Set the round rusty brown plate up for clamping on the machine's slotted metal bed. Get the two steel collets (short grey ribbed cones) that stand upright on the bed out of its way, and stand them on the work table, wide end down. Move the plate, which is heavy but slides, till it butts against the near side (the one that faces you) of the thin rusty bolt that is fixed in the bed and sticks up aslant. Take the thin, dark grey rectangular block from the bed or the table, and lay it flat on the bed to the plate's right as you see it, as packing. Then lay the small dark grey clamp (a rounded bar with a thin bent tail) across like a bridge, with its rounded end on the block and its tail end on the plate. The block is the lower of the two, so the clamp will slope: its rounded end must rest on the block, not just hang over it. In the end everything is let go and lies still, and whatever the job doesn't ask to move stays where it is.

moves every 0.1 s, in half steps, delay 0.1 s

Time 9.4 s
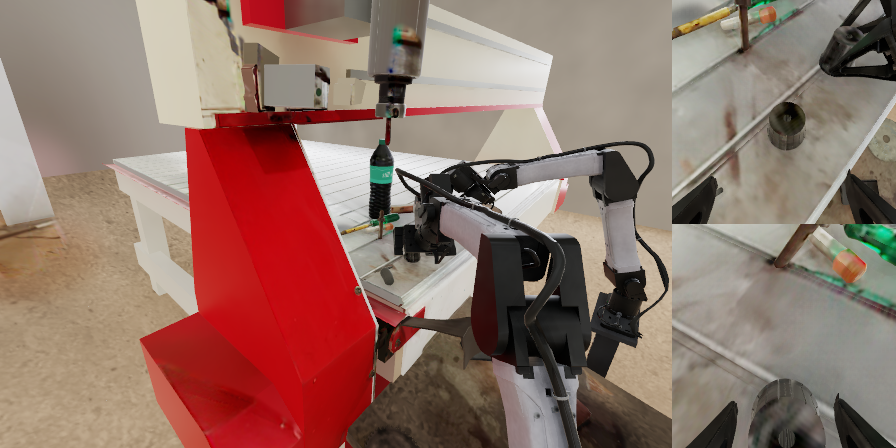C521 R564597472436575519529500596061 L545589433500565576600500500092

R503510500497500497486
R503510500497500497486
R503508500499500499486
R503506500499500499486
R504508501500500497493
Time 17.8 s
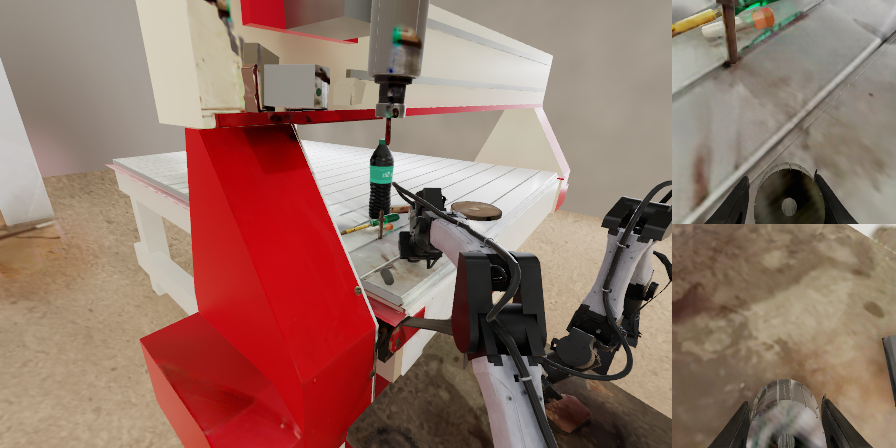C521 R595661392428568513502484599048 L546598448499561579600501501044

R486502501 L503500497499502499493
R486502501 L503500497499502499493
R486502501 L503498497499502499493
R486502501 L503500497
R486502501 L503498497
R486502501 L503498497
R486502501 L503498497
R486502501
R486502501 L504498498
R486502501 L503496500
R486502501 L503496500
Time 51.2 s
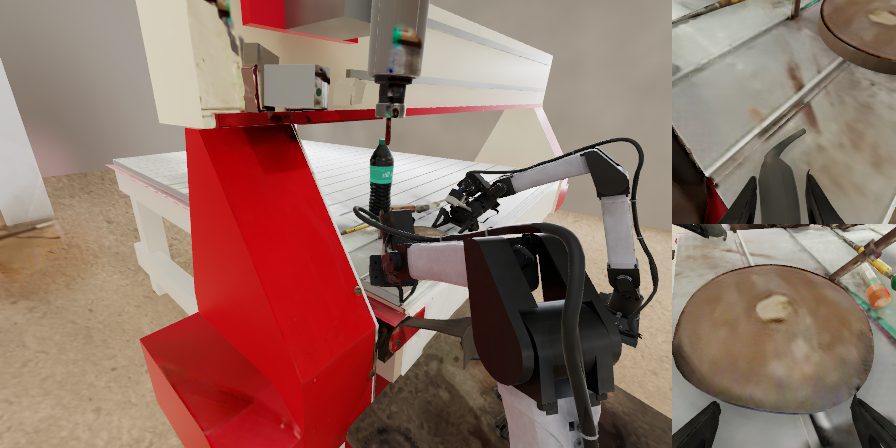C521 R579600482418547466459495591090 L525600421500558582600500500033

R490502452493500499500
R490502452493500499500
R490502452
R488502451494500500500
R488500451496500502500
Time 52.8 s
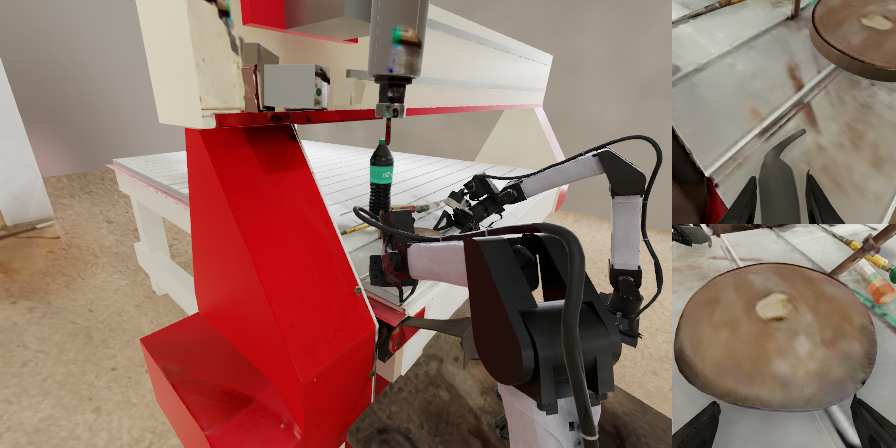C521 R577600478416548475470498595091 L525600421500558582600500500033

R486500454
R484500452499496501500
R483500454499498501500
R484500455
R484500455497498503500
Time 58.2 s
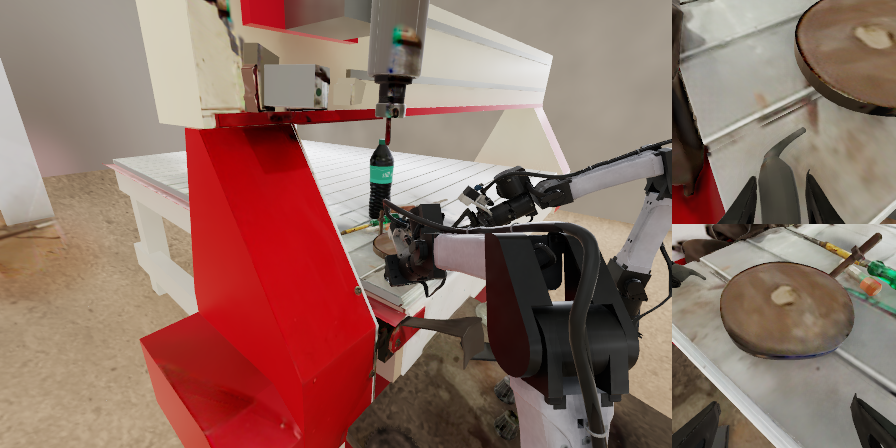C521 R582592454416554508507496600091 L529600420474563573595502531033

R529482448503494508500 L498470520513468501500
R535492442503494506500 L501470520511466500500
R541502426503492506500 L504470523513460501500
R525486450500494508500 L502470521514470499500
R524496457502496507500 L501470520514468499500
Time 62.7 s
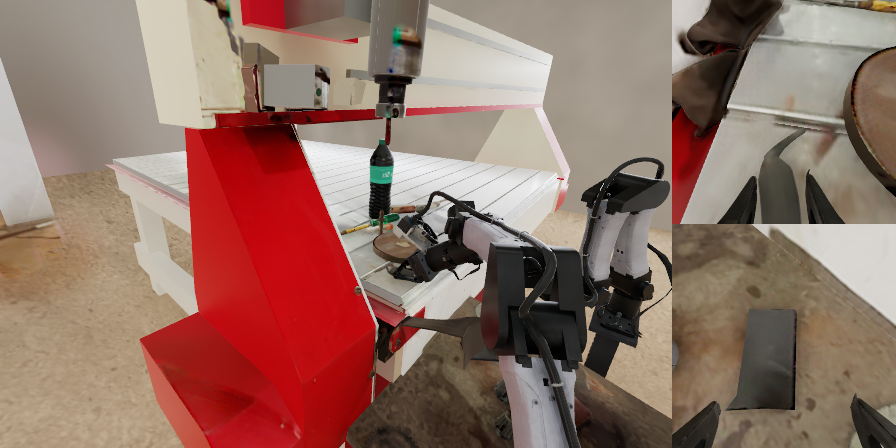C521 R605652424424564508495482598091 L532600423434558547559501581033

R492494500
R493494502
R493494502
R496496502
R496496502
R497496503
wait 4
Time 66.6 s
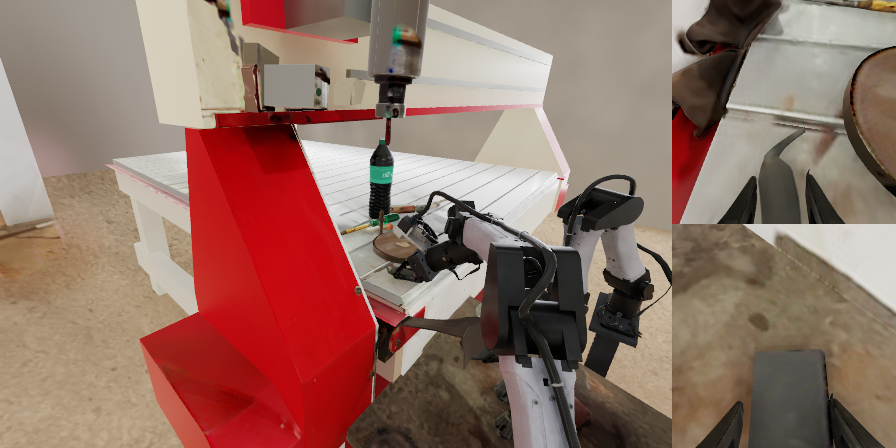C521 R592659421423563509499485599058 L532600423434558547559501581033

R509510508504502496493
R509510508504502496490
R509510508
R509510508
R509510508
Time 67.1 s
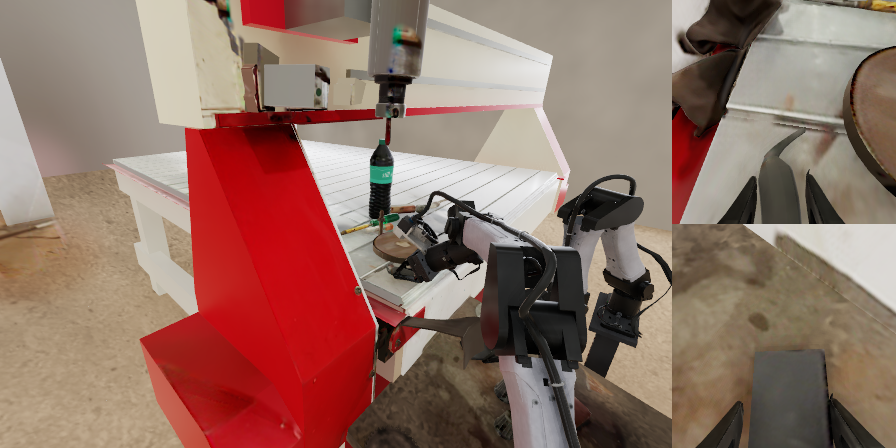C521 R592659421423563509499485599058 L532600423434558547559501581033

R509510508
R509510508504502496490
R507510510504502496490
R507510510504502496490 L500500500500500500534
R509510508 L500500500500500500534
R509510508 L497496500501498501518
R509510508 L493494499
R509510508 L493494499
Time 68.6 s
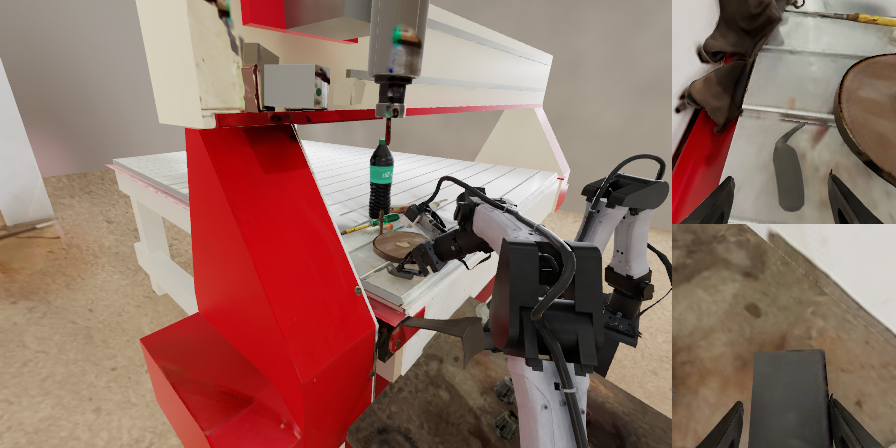C521 R597648423429570511498482598058 L535590416437559550563502578066

R492406500492486512490 L489456438500522500509
R496406510493484507490 L485476428497526500509
R489386515493482510490 L483488413490532499500
R477392501491482516490 L481486433492526500500
R472386498491480519490 L479484434494528500505
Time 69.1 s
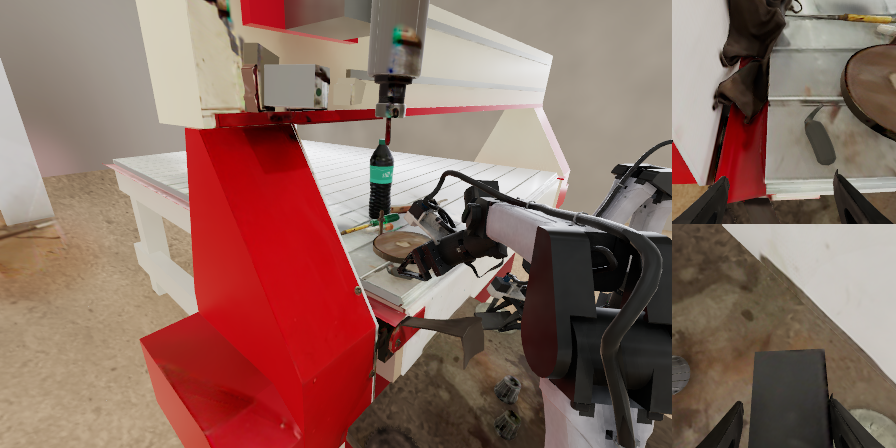C521 R600635427431572507494484599058 L533583402445559559573500568074

R477384501492478514490 L482492428494532500505
R479372508492478514490 L481494414492534500500
R472380501491478519490 L485488434494530500500
R475380501491478519490 L488488437496530499506
R483384503492476514490 L488498431493532499506
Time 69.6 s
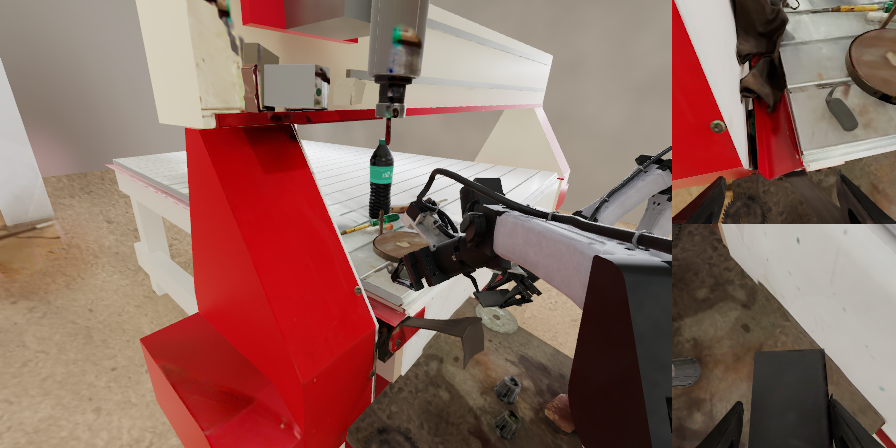C521 R600622431433574501488487598058 L529579388455560566583501556081

R483372509492476517490 L486500418493536499500
R477378504494478521490 L492494438496532499500
R478382509494476521490 L496494436496534499506
R479386519494474516490 L496506431493536499506
R478380529494472516490 L493508417493538499500
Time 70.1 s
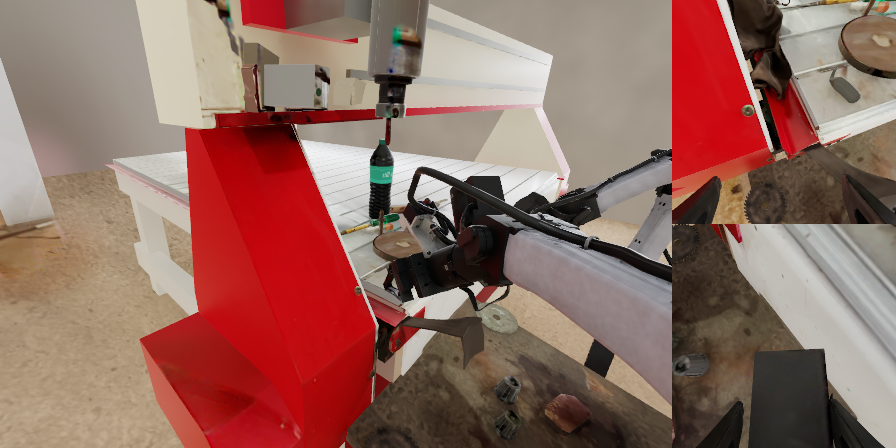C521 R599609438435576495482491598058 L525577373467562571591501542088

R474392517494474519490 L501502438496534499500
R471412522494470516490 L505500450496532499500
R472428534492470512490 L507508454494532497500
R468426549493470513490 L502512448494532497500
R471428531495472517490 L507506460499528499500
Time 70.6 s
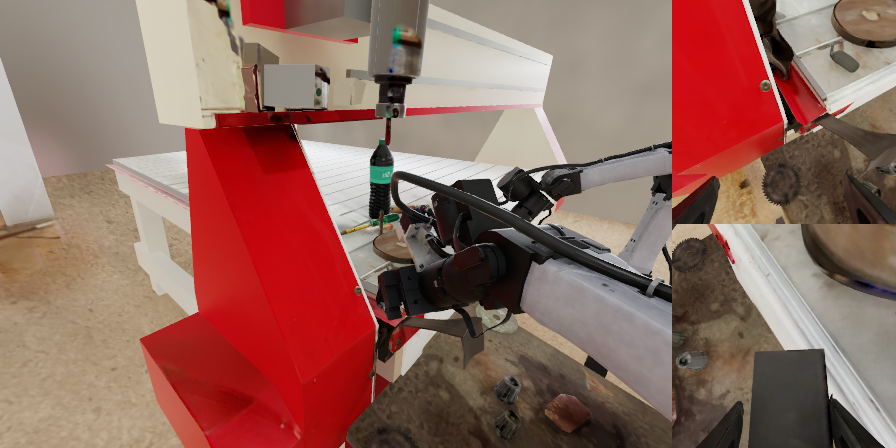C521 R595597449437576487474496597058 L522575360477564573596501530088

R466436531496470519490 L513506480500522500500
R463446540496470516490 L514514494499516499500
R458452557495470514490 L510518495497510497500
R466454539496474516490 L507518496497508497500
R465454538498474520490 L504516496497506497500
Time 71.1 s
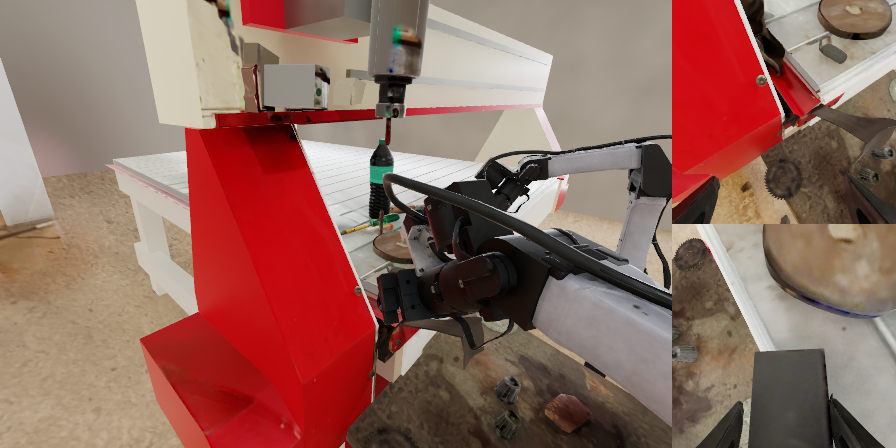C521 R589595462440577479466499594058 L523574359482563575597501522088

R462454541496474519490 L504516496497506497500
R455458557496474519490 L503510497
R463462545496478519490 L503506497
R463464542496476519490
R462462544496476519490
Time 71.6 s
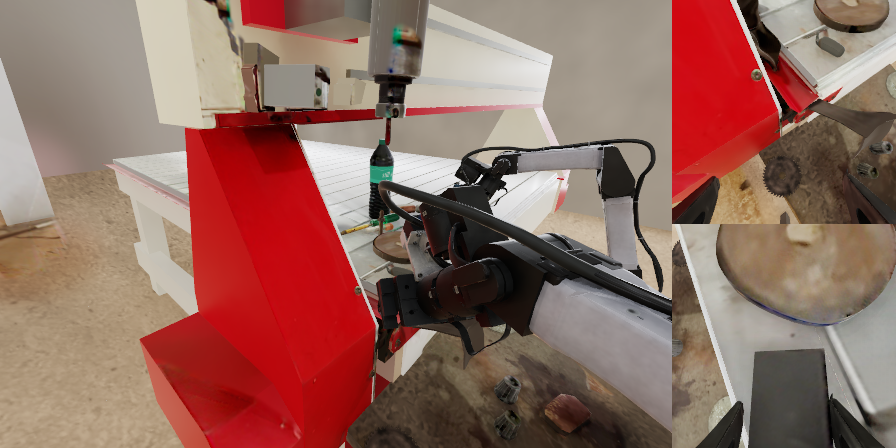C521 R583596474444578472458503591058 L523576358485565575598500520088

R457462553498476520490
R465466541498480520490
R472476518498482520490
R477482498498484520490
R481486491496486519490
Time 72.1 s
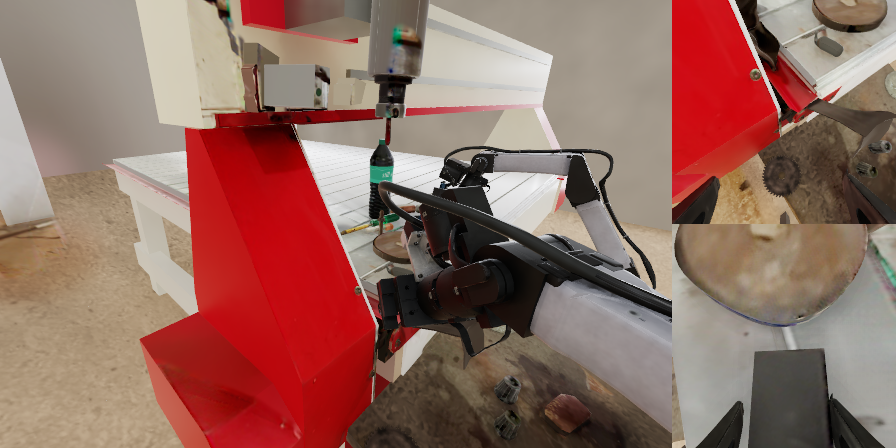C521 R578598483445577467452503587058 L523576358485565575598500519088

R481488491495488517490
R483488489496490516490
R487486488495490514490
R488486486495492514490
R488490483495492514490
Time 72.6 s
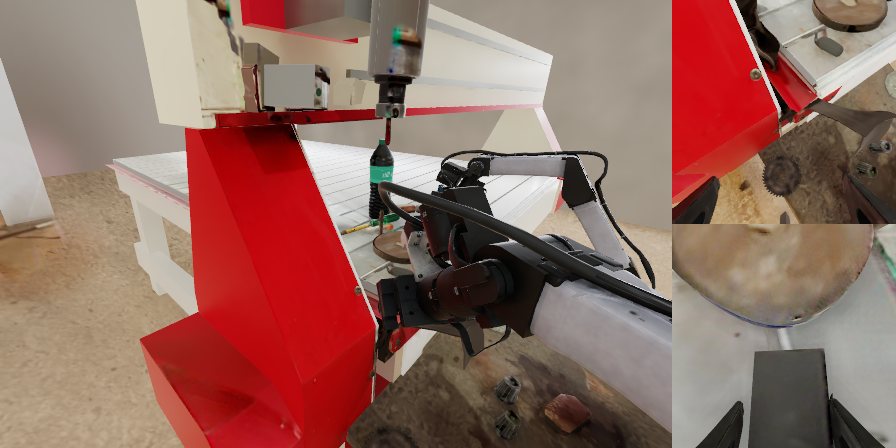C521 R576600484445576467450501587058 L523576358485565575598500519088

R489496482493492513490
R495500482493494510490
R498498485493494507490
R502496486496496504490
R502496486496496504490
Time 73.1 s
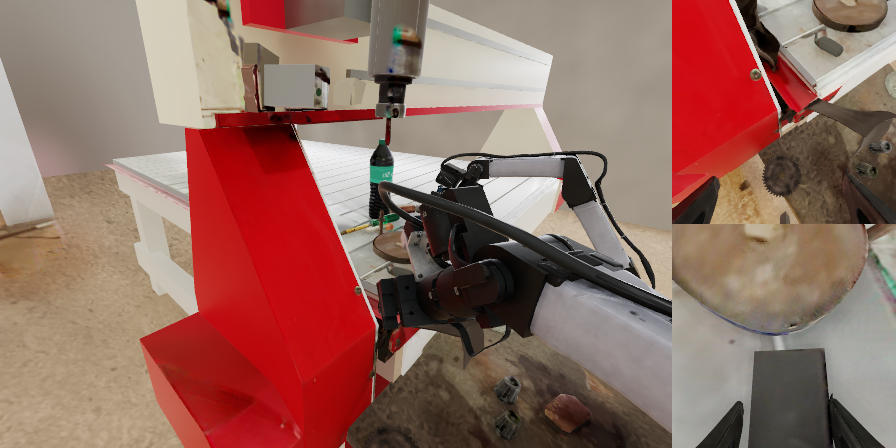C521 R575601484442574465449500586058 L523576358485565575598500519088

R502496486496496504490
R502496486497496503490
R504496487497496503490
R504498487
R504498487
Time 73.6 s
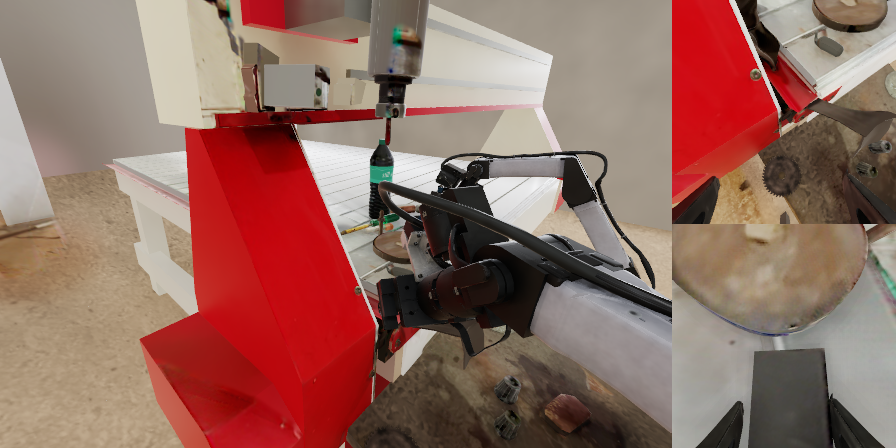C521 R574601484441573465449500586058 L523576358485565575598500519088

R503498491
R501498496
R501498496497496503515
R501496496497496503515
R501496496497496503510
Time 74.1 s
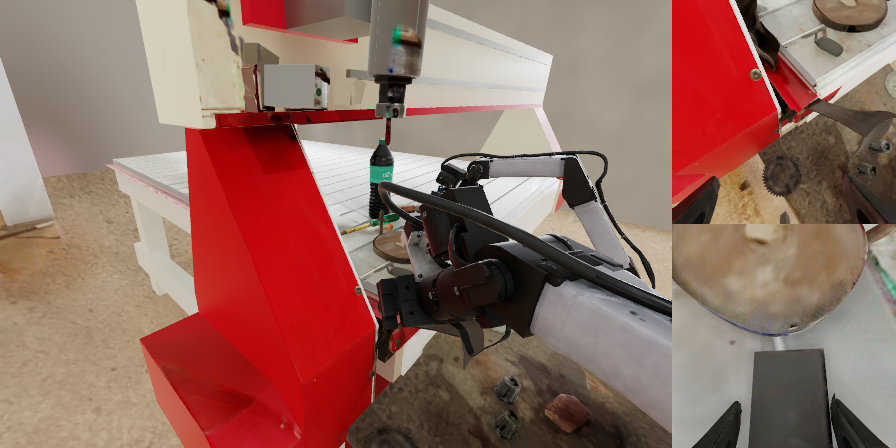C521 R574601484441573465449500586071 L523576358485565575598500519088

R500496494
R500496494
R500496494
R503462497497500503500
R504430498499506504500
R499386501503514508500
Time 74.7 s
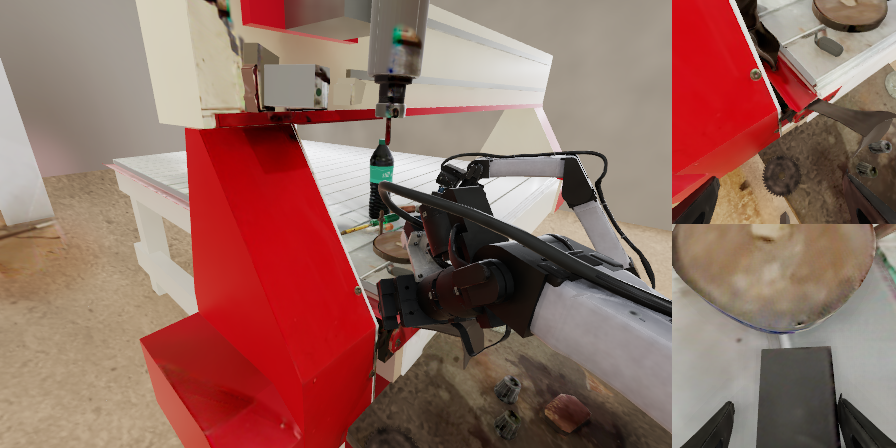C521 R576599483443574463448503586071 L523576358485565575598500519088

R496358502506520511500
R484380477505532513500
R470414450503540514500
R476448434497536509500
R480466424493538504500
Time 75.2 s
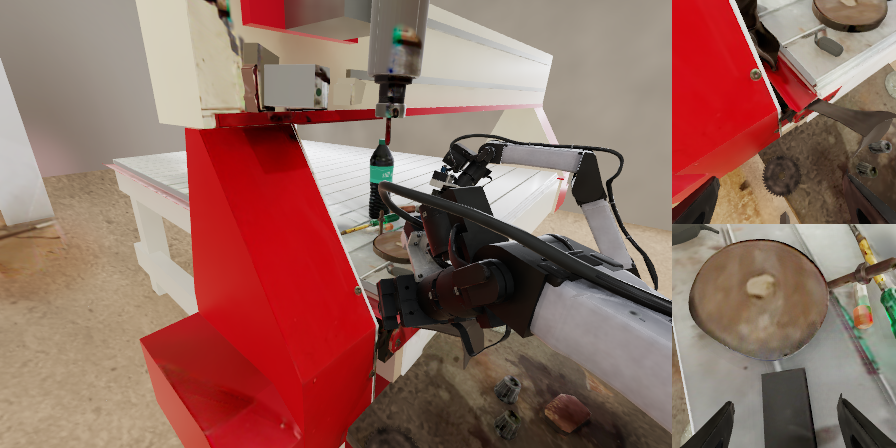C521 R571584477434571475461496592071 L523576358485565575598500519088

R478476433495542506500
R479480434495542506500
R479478431495544506505
R478474436495548509505
R478472441496546510500
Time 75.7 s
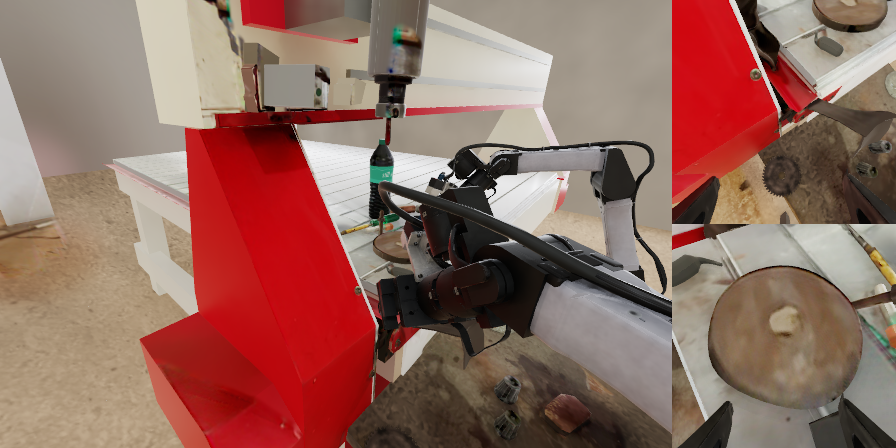C521 R564587462429569487479496598075 L523576358485565575598500519088

R478472441495548512500
R475472444496550513500
R478470447498548514500
R477468448498548514500
R476470450498550517500
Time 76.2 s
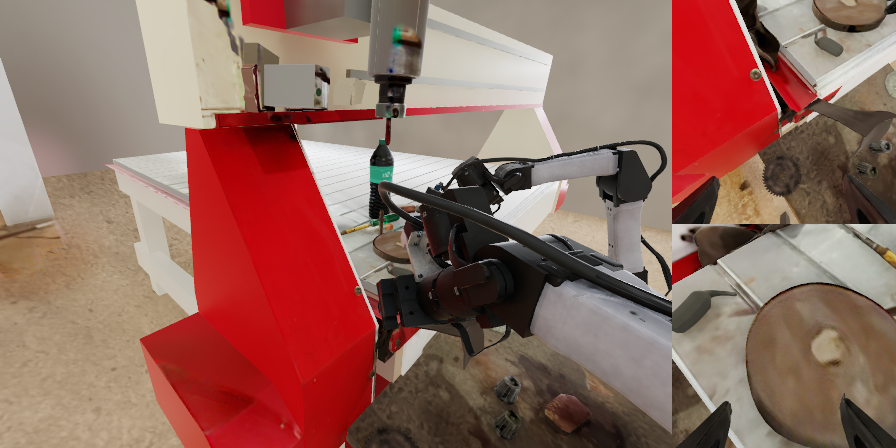C521 R557589446426567502500496600075 L523576358485565575598500519088

R474474454498548517500
R469484452496548516505
R463494452498550514505
R459484453498548517500
R460470455498548520500
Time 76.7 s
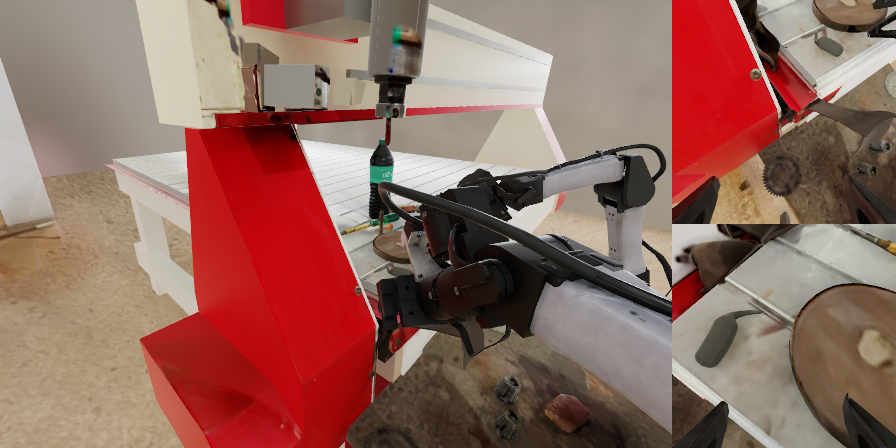C521 R551593431426565519521495598079 L523576358485565575598500519088

R466464463497546521500
R469464469497542521500
R475468474498538520500
R483466486498530517500
R485466489498526517500
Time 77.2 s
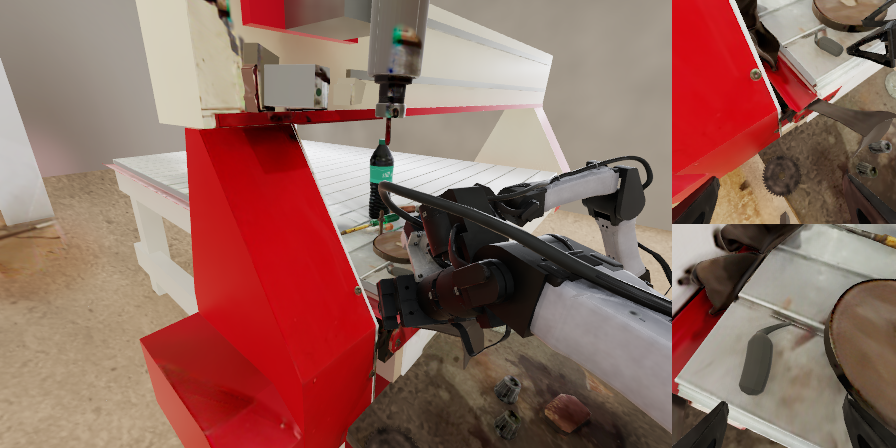C521 R546594422429562533539496592079 L523576358485565575598500519088

R485464489498522517500
R485466486498520517500
R487470485498518514500
R488470486498516514500
R488468486498516514500
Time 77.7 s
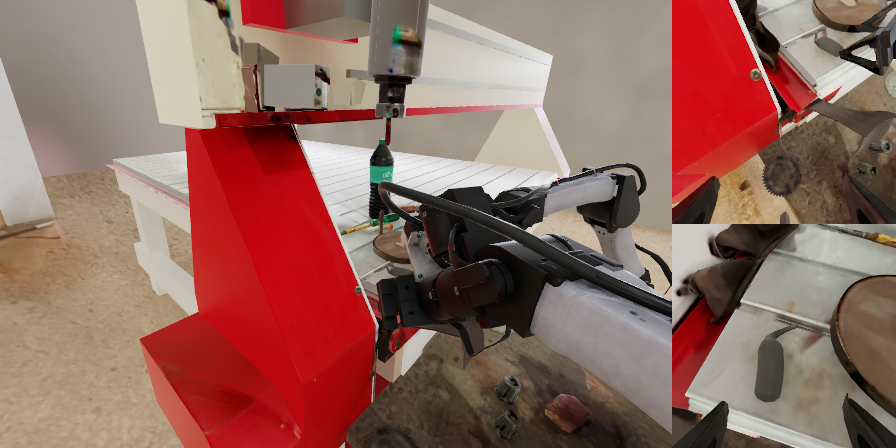C521 R543594420430561539546496589079 L523576358485565575598500519088

R490468485498516514500
R490468488499514516500
R493468493498512514500
R496468499499510513500
R496466502499508513500
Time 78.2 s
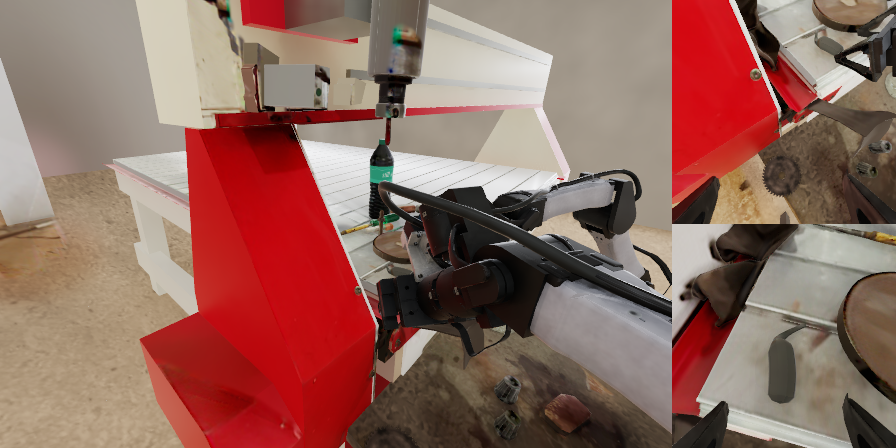C521 R542594418431560541549497587079 L523576358485565575598500519088

R497468500499508513500
R496470499498508511500
R497470497498506511500
R497480497497504509500
R500494500
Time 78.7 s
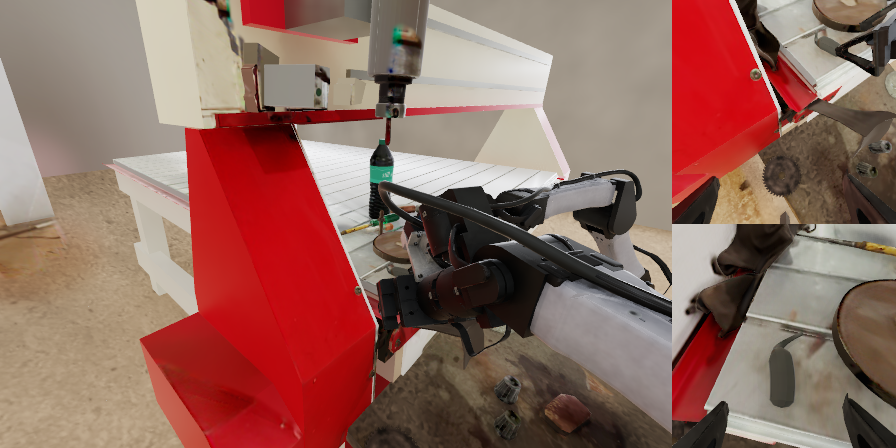C521 R542591418430557543552499585079 L523576358485565575598500519088

R500494500
R500496500
hold
hold
hold
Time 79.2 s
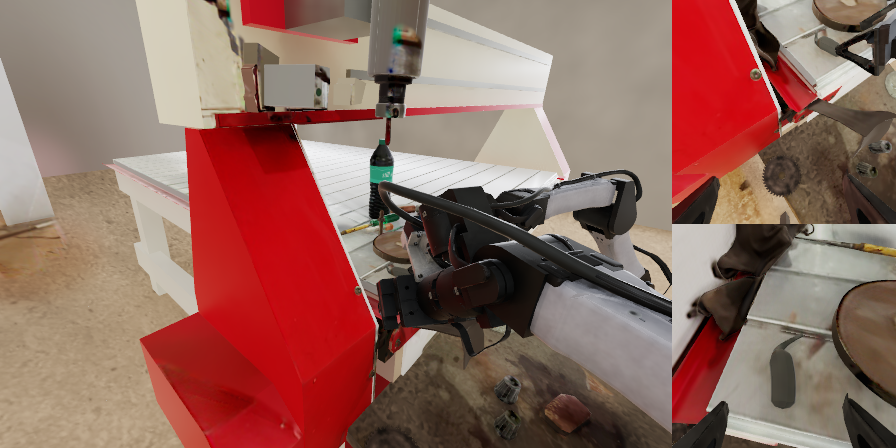C521 R542590418430556544553500585079 L523576358485565575598500519088

hold
R490510507501498499495
R479524513501498499495
R474538519501498499492
R471550519503498494492
R475560524502498489493
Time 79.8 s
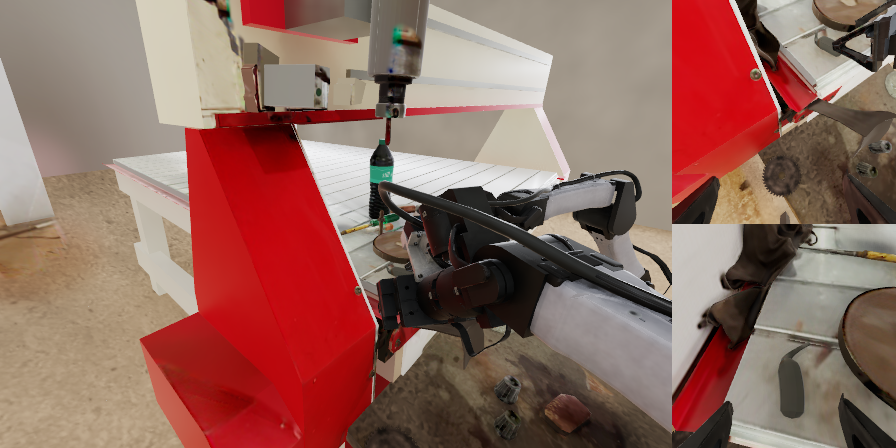C521 R539590417427553543553504585069 L523576358485565575598500519088

R477560525504498487493
R478542521501498493495
R478524518
R481514515
R479520516
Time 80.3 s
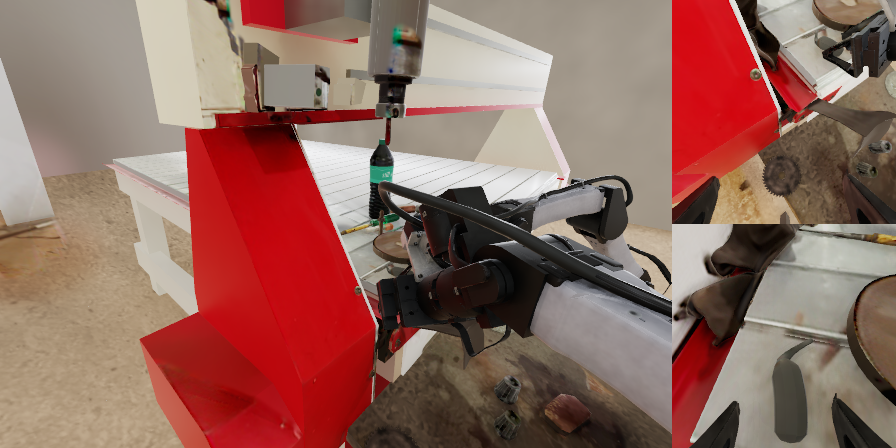C521 R536596419429555543553502585063 L523576358485565575598500519088

R481524518
R479528519
R482524516503496494500
R486518515
R489514512
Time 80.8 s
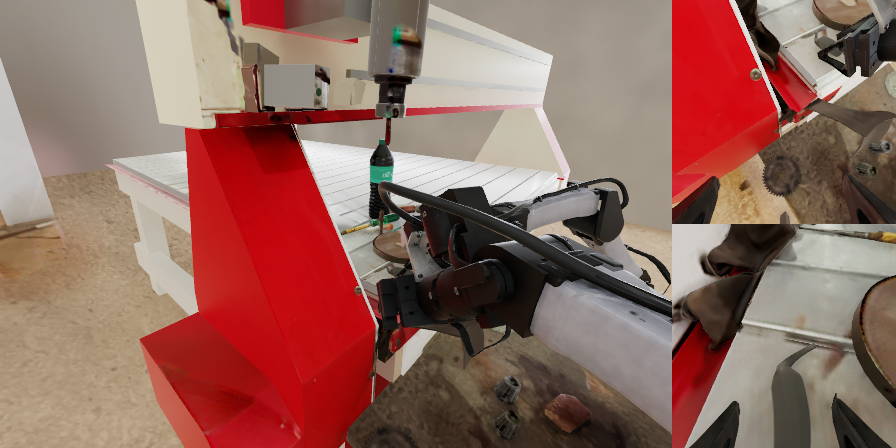C521 R535599420429556543553501585063 L523576358485565575598500520088

R489512512500498497495
R489512512500498497495
R489512512500498497492
R492512512501498496492
R496510507501498499492
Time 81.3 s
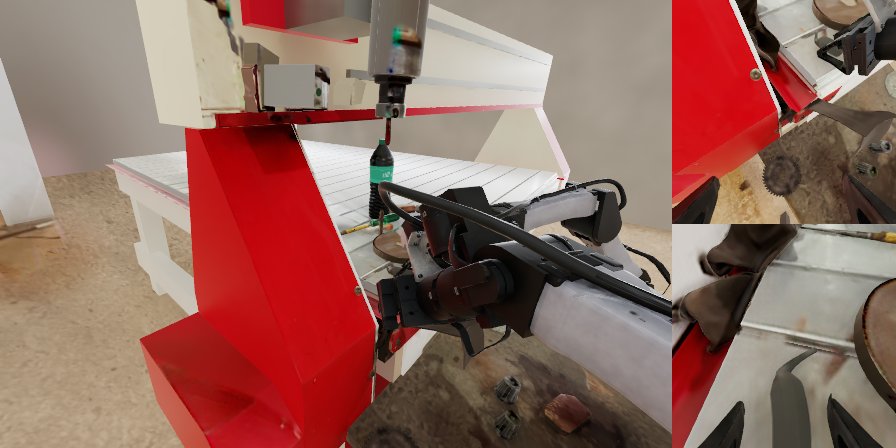C521 R533599422429556543552501585053 L523576358485565575598500520088

R499506501501500499492
R501504499501500499492
R504506498500500497492
R504504498500500497492
R504504498501500499492
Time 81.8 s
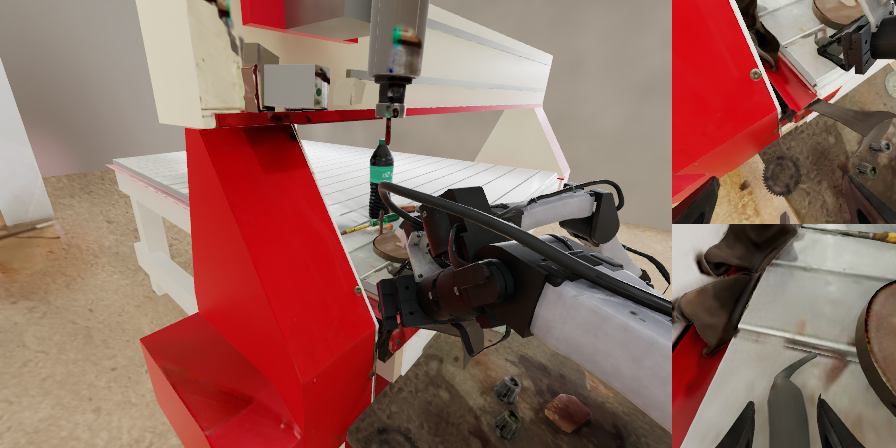C521 R533600422429556543552501585038 L523576358485565575598500520088

R501502499500500500492
R501502499500500500492
R501502499500500500492
R501502499500500500495
R501502499500500500495
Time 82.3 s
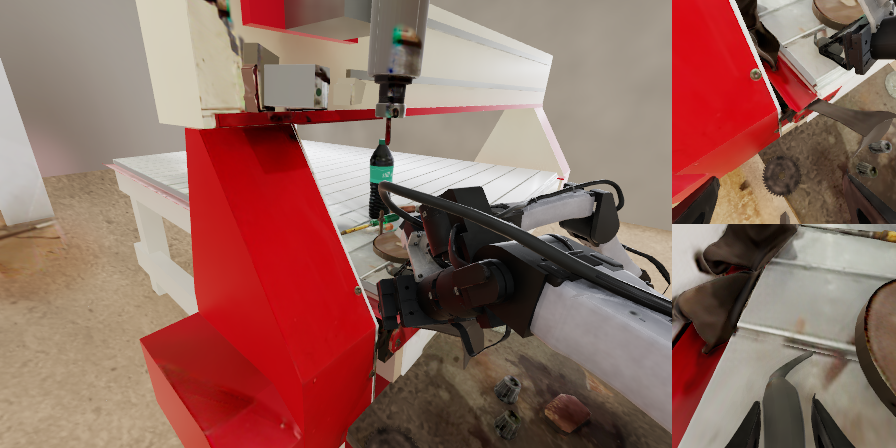C521 R533600422429556543552501585033 L523576358485565575598500520088

R501502499500500500506
hold
hold
hold
hold
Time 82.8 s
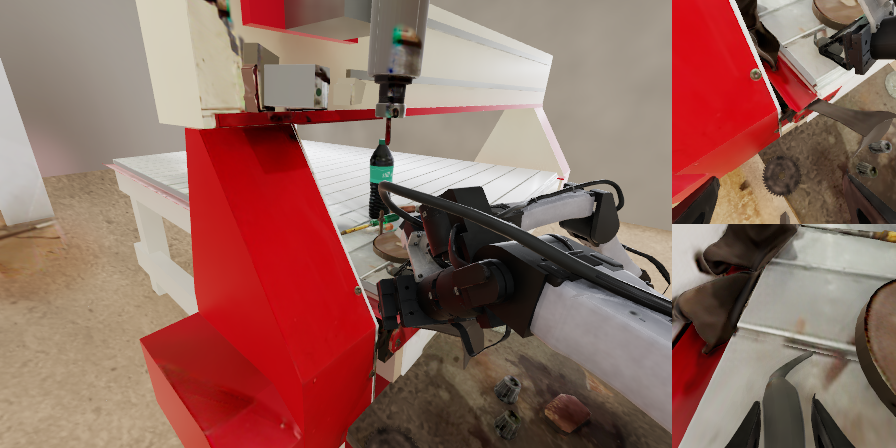C521 R533600422429556543552501585033 L523576358485565575598500520088

hold
hold
R501504501
R501502501
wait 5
R511468500500494500500
R520434499500488500500
R532408513500476503500
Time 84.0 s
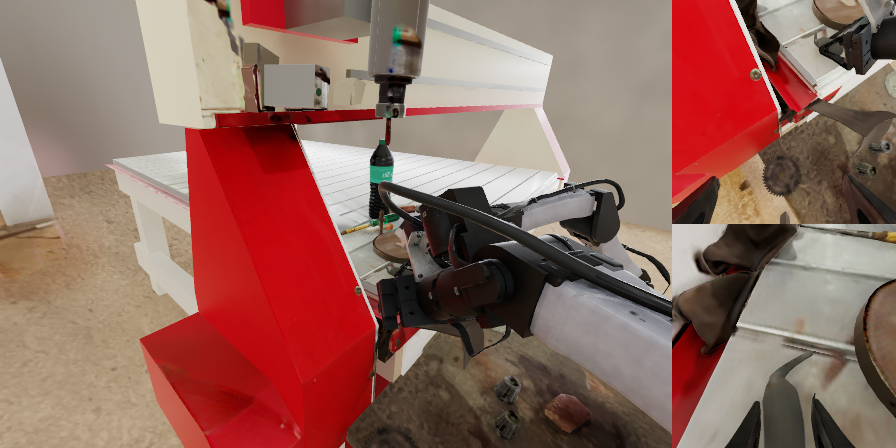C521 R534600422430557542551499586033 L523576358485565575598500520089

R538380527497464509500
R539386552498456514500
R534396570498450520500
R537422572501446520500
R538446562502442515500
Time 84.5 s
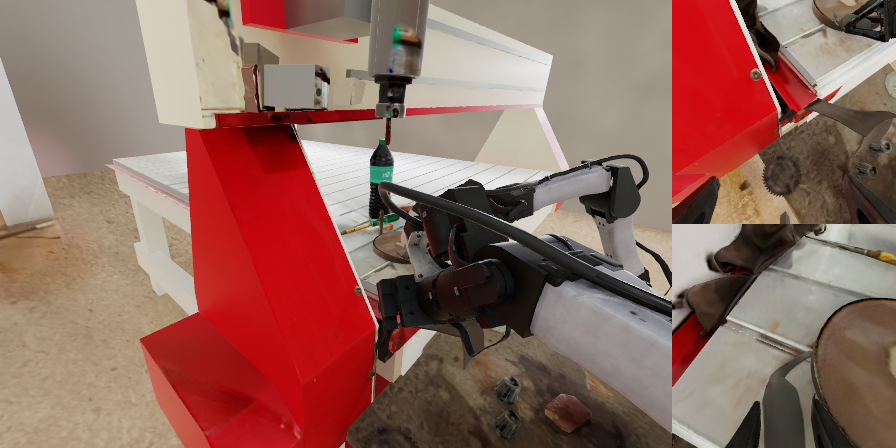C521 R544591435421557524531502595033 L523576358485565575598500520089

R536456552502436513500
R533448547501434517500
R531436546501434523500
R534432543502432524500
R535434541501432525500
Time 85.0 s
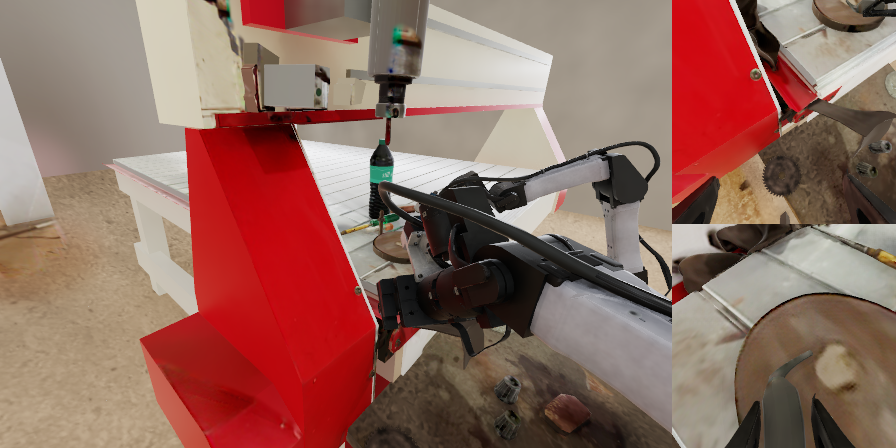C521 R553595452418558497500505600033 L523576358485565575598500520089

R537436540501430525500
R540438540501430525500
R535436538504430528500
R529438546504430531500
R522442550505430532500
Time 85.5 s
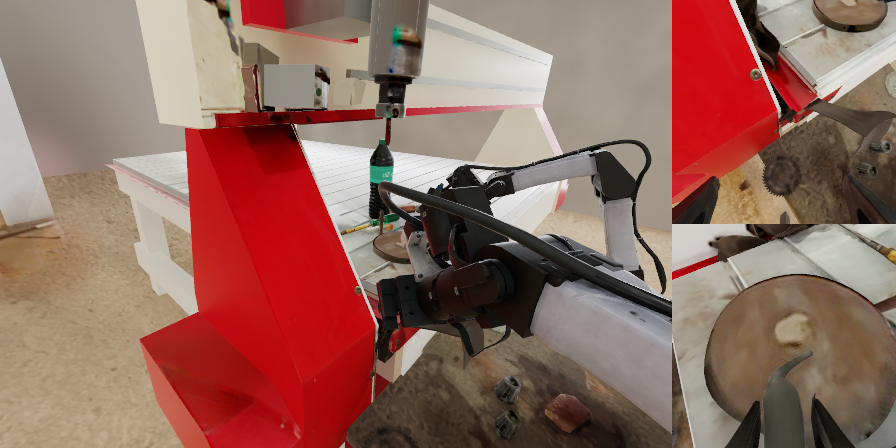C521 R564594466424556467467510594033 L523576358485565575598500520089

R505442530507446534500
R501440528508450538500
R507444528507452534500
R504448531507454537500
R497464533508464538500
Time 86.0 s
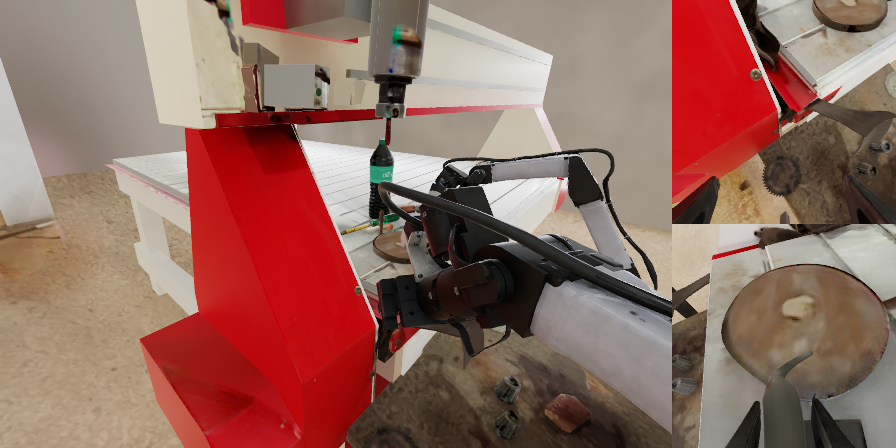C521 R569594474435552445443514581033 L523576358485565575598500520089

R489474520510472536500
R486478506508476532500
R486478501504482528500
R489478503502486524500
R490482505502492518500
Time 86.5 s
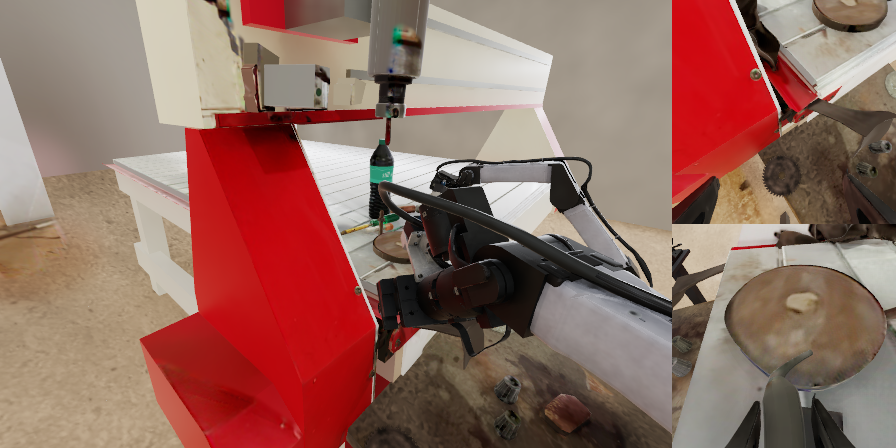C521 R569595476437548439432505573033 L523576358485565575598500520089

R489488506501494517500
R490494505499496513500
R490500505498496511500
R493498504496496510500
R493498504497498509500
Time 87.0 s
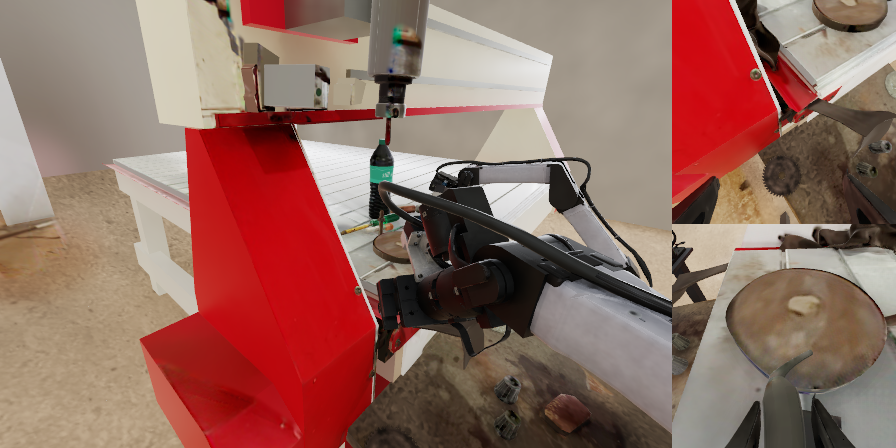C521 R569596476437546438431502572033 L523576358485565575598500520089

R493498504496498507500
R493498504497498506500
R493498504497498506500
R493498504497498506500
R493498504
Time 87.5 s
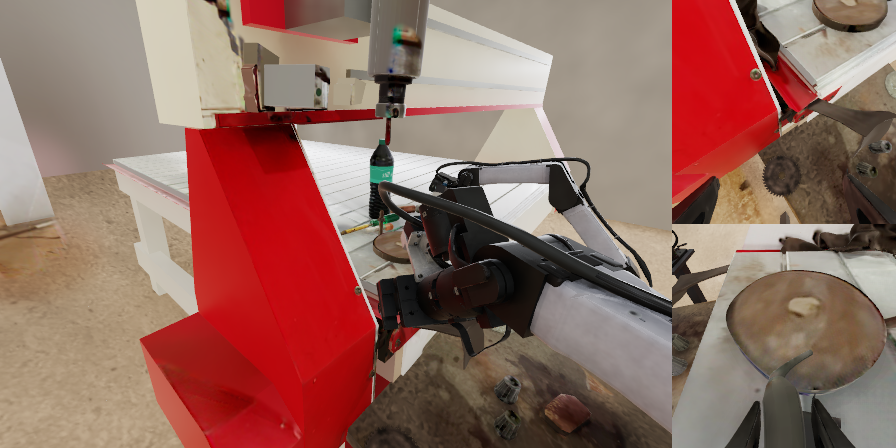C521 R569596476436544437430502572033 L523576358485565575598500520089

R493498504
R496498504
R497498503
R497498503
hold
